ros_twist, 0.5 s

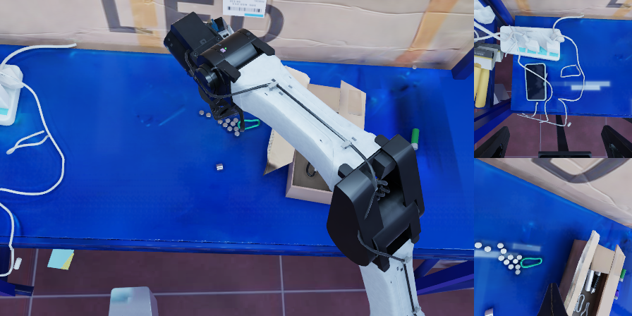R 415 -96 119, 42 -33 -85, 17 -88 43, 0. L 274 353 296, 44 0 -90, 0 -100 0, 95. Camera 0 -1 853, 37 -9 -92, -3 -100 8

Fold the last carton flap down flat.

right_twist: {linear: {x: -0.007, y: -0.036, z: -0.073}, angular: {x: -0.11, y: -0.03, z: -0.14}}
right_gripper: {position: 0.000}
left_twist: {linear: {x: 0.000, y: 0.000, z: 0.000}, angular: {x: 0.00, y: 0.00, z: 0.00}}
left_gripper: {position: 0.095}
